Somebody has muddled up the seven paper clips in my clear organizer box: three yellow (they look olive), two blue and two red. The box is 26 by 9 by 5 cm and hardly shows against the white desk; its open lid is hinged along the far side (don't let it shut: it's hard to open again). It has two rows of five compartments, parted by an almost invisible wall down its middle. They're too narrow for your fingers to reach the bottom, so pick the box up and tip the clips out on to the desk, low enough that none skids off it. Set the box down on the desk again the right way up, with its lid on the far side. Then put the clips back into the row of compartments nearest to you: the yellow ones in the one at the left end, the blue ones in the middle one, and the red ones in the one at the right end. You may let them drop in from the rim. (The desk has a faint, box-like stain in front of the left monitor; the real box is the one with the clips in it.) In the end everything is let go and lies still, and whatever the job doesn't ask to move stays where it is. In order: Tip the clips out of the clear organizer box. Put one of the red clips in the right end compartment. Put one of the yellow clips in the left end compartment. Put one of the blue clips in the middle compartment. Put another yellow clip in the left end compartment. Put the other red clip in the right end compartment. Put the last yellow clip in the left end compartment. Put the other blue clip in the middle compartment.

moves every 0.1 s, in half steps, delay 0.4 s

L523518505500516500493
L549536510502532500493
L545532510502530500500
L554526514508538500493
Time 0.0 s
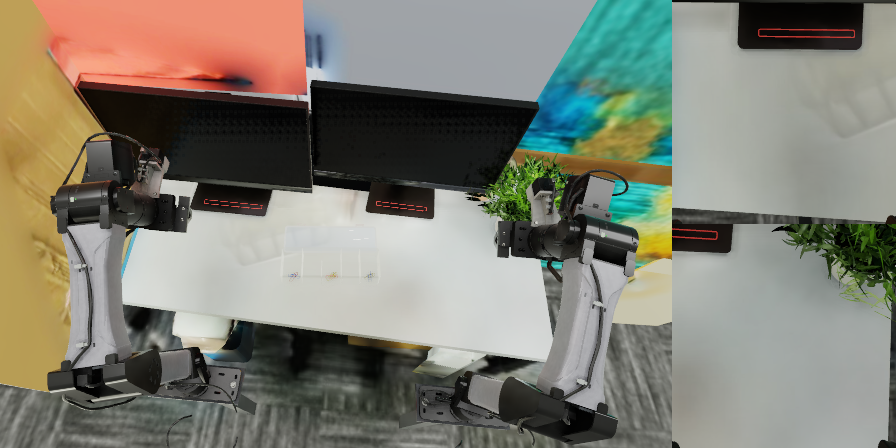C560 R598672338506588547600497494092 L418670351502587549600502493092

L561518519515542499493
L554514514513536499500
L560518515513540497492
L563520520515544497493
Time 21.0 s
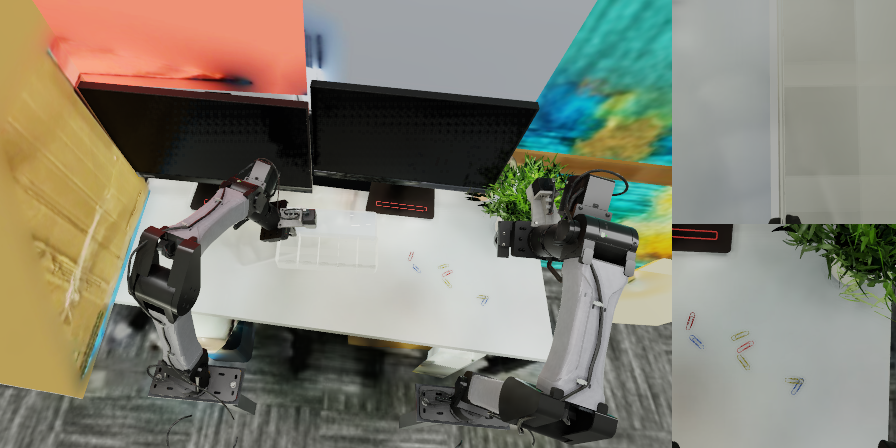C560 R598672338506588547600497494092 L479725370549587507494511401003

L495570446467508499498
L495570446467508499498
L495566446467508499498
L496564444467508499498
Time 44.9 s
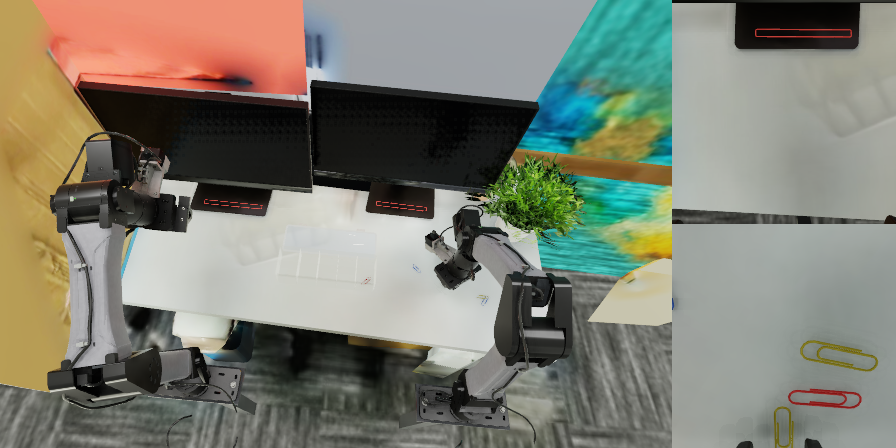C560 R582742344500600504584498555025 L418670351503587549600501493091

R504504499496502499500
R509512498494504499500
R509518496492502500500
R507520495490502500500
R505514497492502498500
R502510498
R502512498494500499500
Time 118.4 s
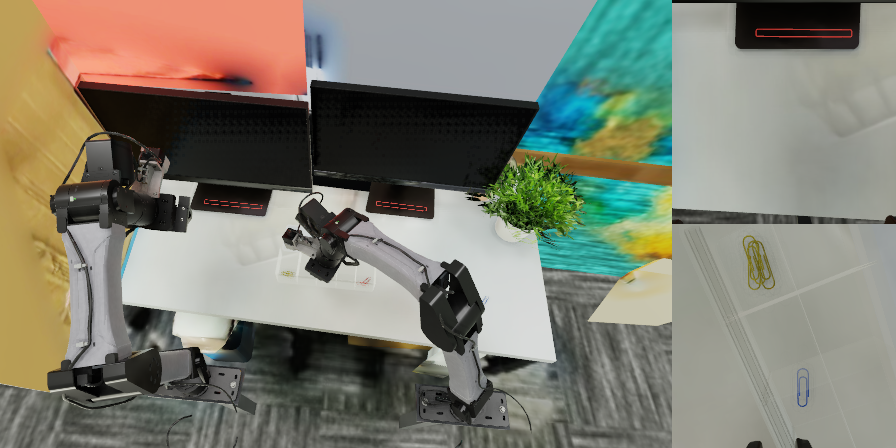C560 R500724342479598507548504588017 L418670351503587549600501493092

R584472508511542504500
R582474507510540502500
R587476506510540502505
R589478505510542500505
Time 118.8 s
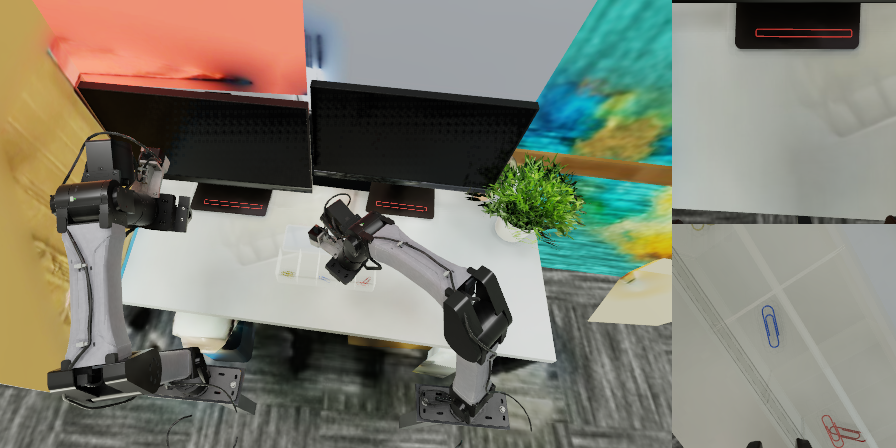C560 R514723341482598509565505576017 L418670351503587549600501493092

R588482500508540500500
R588480500508540500500
R590482499508540500500
R589484495507538497500
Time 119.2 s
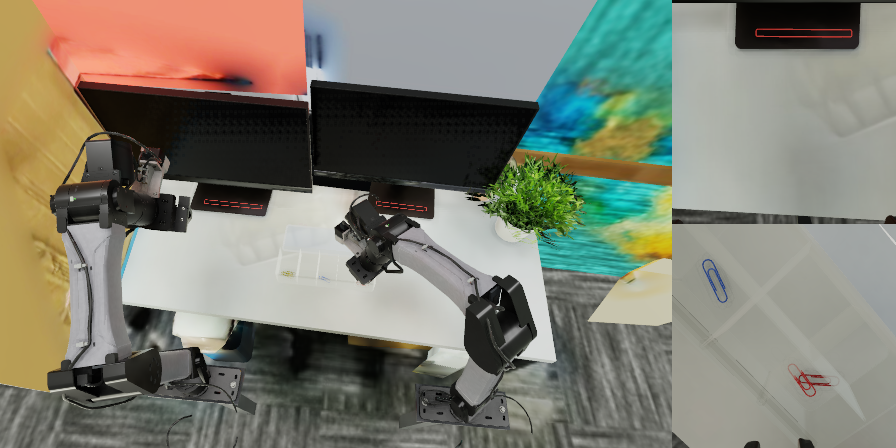C560 R526723340484598510576506565021 L418670351503587549600501493092

R591486493505538497500
R594488489503538495500
R593492487503538495500
R596492484501538494500
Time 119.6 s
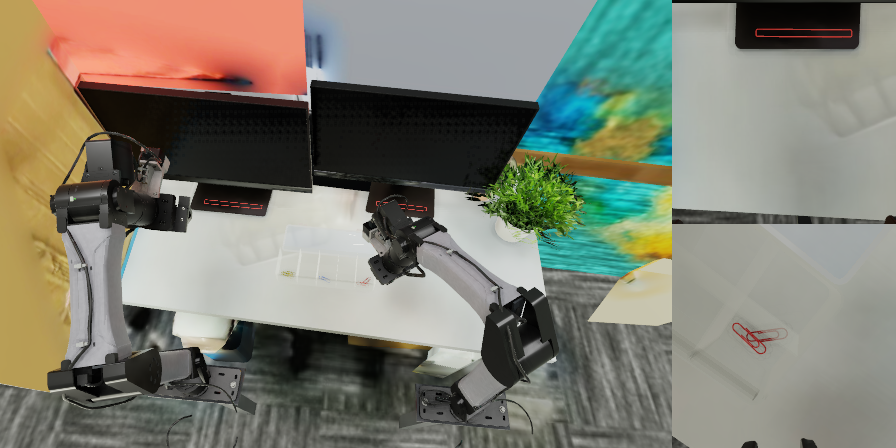C560 R539722340486598512587507549021 L418670351503587549600501493092

R599492478499538494500
R595492477499536494500
R596494471497536493500
R595496469495536493500
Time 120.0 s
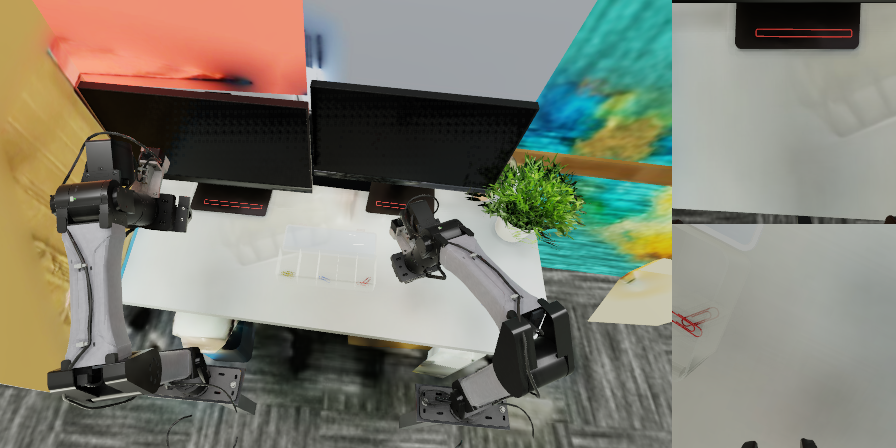C560 R553722340488598514595507531021 L418670351503587549600501493092

R593496469493534492500
R593498469493534492505
R593498465493534492505
R588500464494532491500
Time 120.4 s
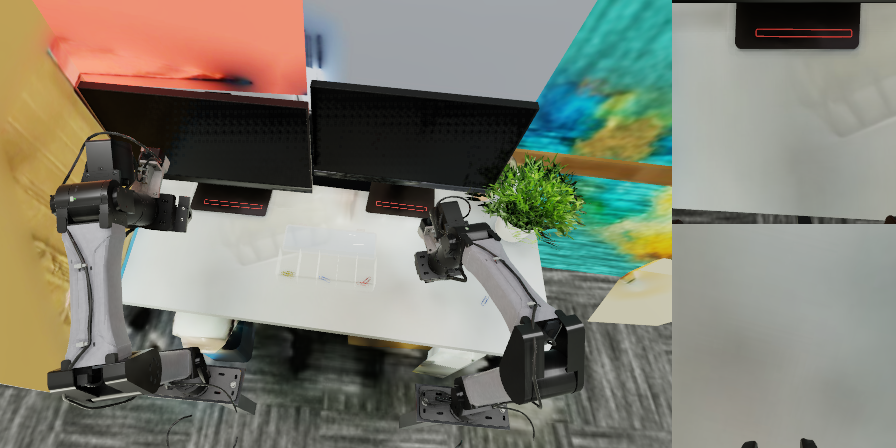C560 R568722339491599514599507512021 L418670351503587549600501493092

R586508463494532491500
R585516465494532491500
R583522467494530491500
R580534470494532491500
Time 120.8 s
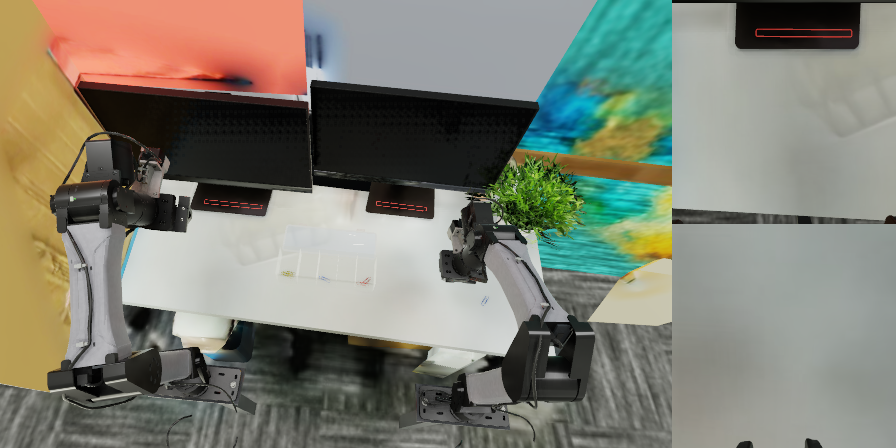C560 R580723338493599512600507495026 L418670351503587549600501493092

R574544477494530491500
R569552482494528491500
R551540490496520491500
R540538496498516489500
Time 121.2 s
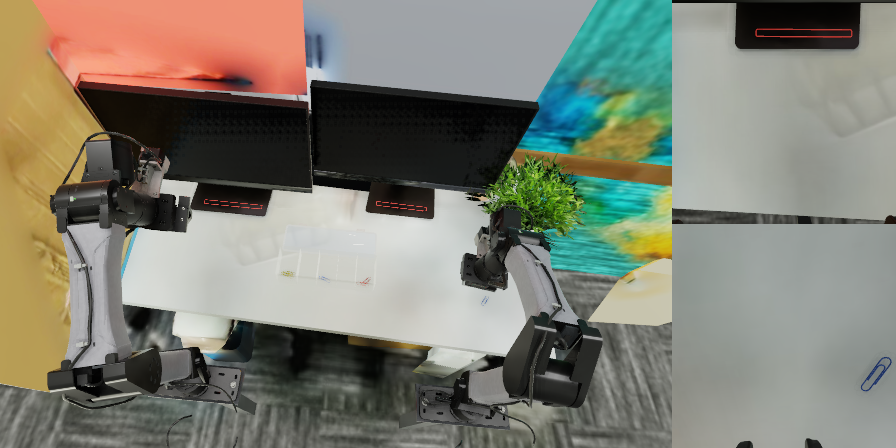C560 R593726334496600508597506475026 L418670351503587549600501493092

R531536498500514490500
R530540494500514490500
R528536492500514490500
R526530493500512490500
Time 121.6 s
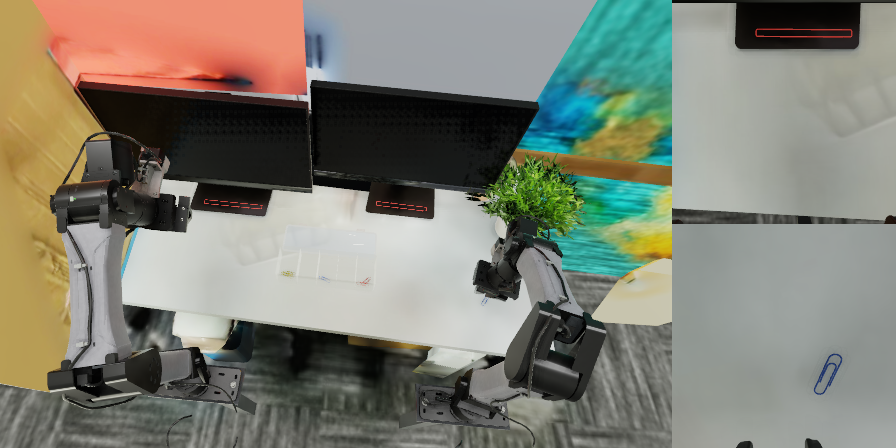C560 R600732333497600505594505466026 L418670351503587549600501493092

R524526495500512490500
R524526495500512490500
R522524492500512492500
R522524490498512491500
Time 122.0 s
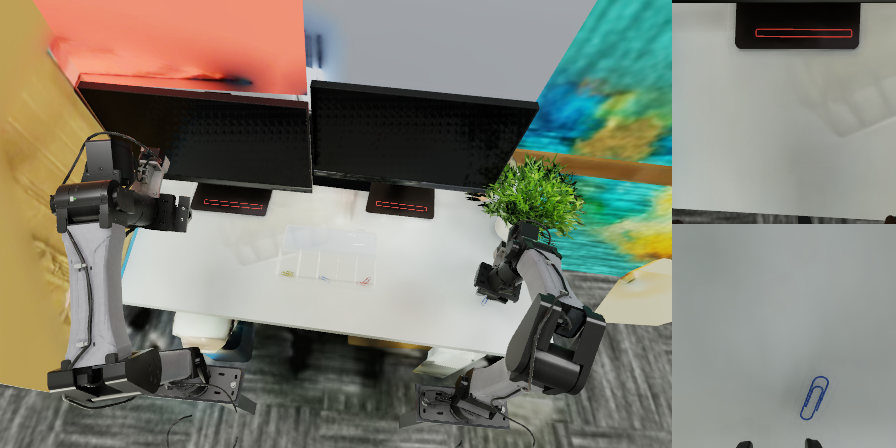C560 R602737332497600504592504462026 L418670351503587549600501493092

R521520490498510491500
R516516491498508491500
R512512490500506492500
R512510490500506492500
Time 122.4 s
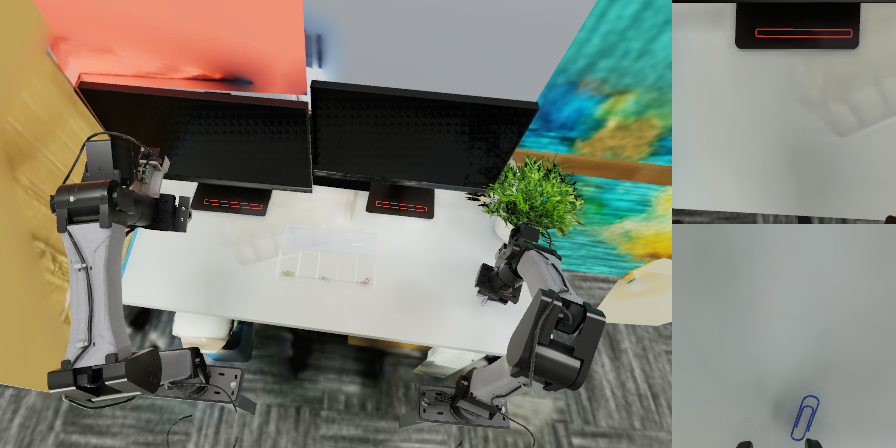C560 R604739333498600505591504460026 L418670351503587549600501493092

R511508488498506491500
R511508488498506491500
R510504490500506492500
R507500495501504494500
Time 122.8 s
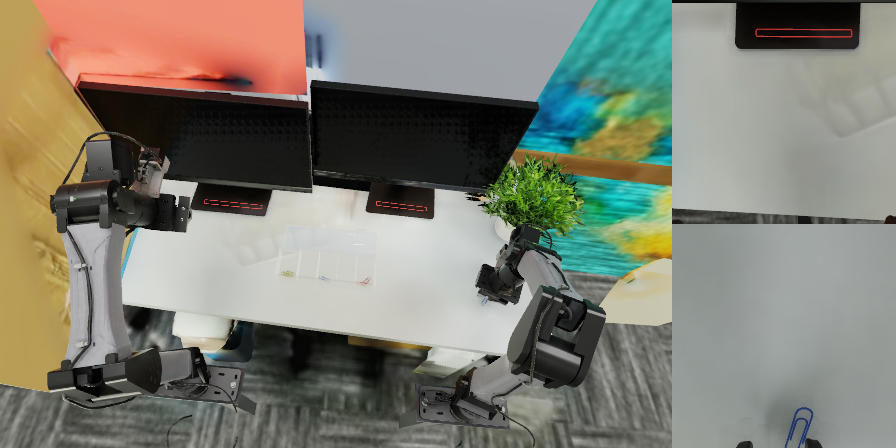C560 R604740333498600505591504459026 L418670351503587549600501493092

R506496499
R505492503
R502492502
R500492502
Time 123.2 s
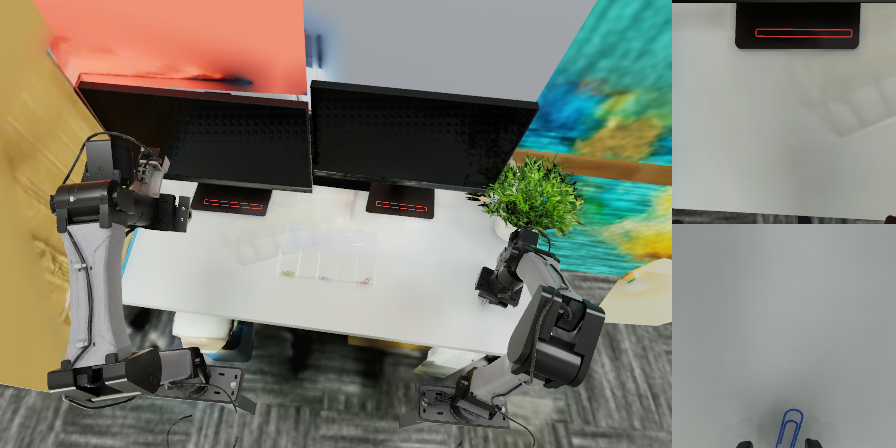C560 R605742331501600503590501457026 L418670351503587549600501493092

R500494502
R498496502
hold
hold
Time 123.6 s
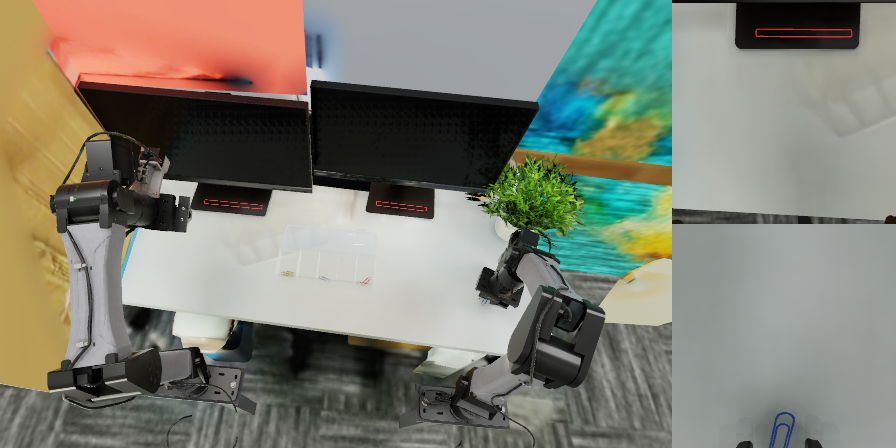C560 R606742331502600504590500456026 L418670351503587549600501493092

hold
R497508495495500503500
R498516491493500505500
R496522489491500504500
R496526489489500506500
R494528489489500506500
R496528489489500506500
R496524491489500506500
R496522491491500504500
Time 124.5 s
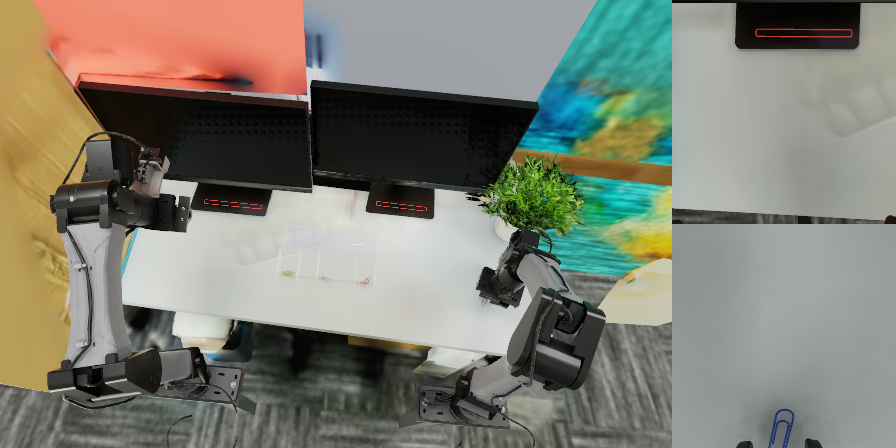C560 R606742331502600504590500456026 L418670351503587549600501493092

R498520491491500504500
R498518491491500504500
R498518491491500504500
R497518493491500504500
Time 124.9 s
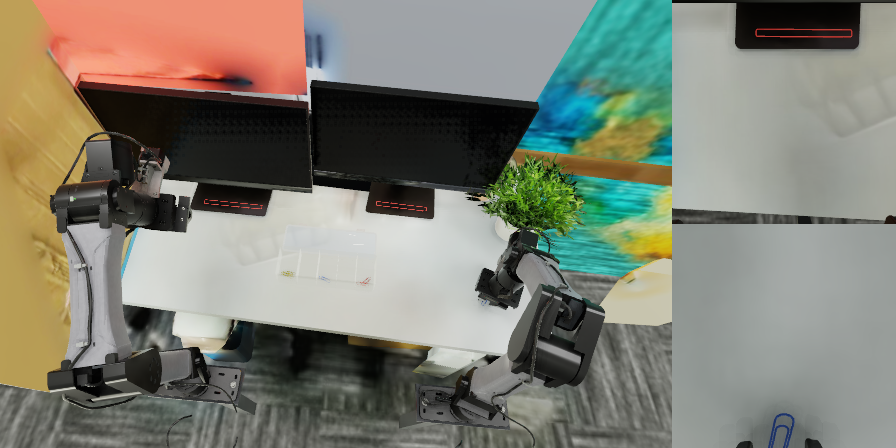C560 R606743331501600502590500456026 L418670351503587549600501493092

R497514493493500503481
R499510496495500503481
R495510497497500505491
R492510498497498505500
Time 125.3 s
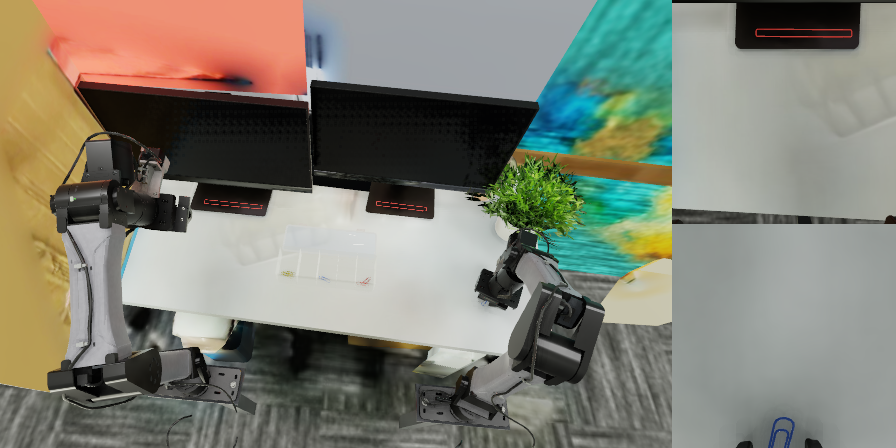C560 R605744330500600500590500456026 L418670351503587549600501493092

R492510498497498505500
R492510498497498505500
R495496505503498503500
R496484509508498502500
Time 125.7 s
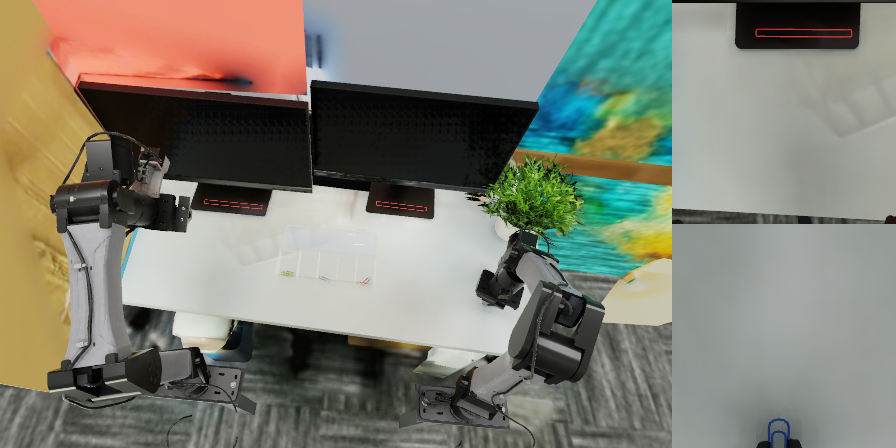C560 R607744330502600499590498456009 L418670351503587549600501493092

R490462510508498502500
R484442509508500502500
R461420508510502502500
R441404506512506503500
R410396499510510502500
R391398491507514504500
R389418484505516505500
R397438482503520505500
R406452480503522507500
